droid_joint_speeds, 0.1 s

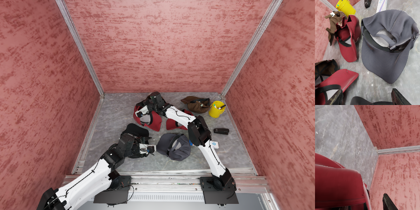R joints 39 140 119 -6 -28 -87, 458 190 160, 29 86 -42, 39 29 87, 40. L joints -37 42 21 -9 18 52, 184 94 156, 45 -75 -48, -80 -11 -59, 60. Camera -117 60 890, 63 -1 -77, 1 -100 1

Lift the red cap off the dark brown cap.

[0.00, 0.02, 0.04, -0.04, -0.01, -0.03, 0.79, 0.82, -0.32, -0.01, -0.17, 0.51, -0.33, 0.39]
